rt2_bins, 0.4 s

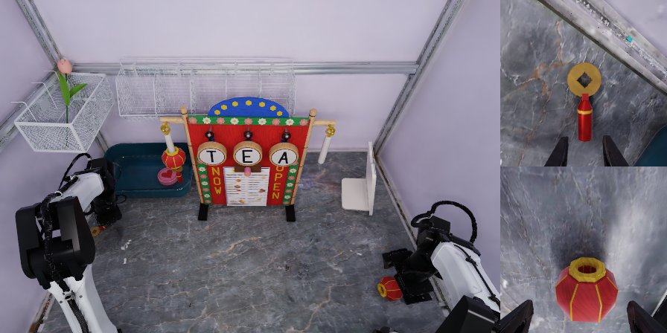R 173 -407 66, 4 -1 -100, -99 -13 -4, 80. L 403 462 43, 5 33 -94, 82 52 22, 31. Camera -57 18 817, 66 -4 -75, -3 -100 2

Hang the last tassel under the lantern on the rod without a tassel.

0 124 130 108 131 131 128 23 127 134 111 130 129 130 168
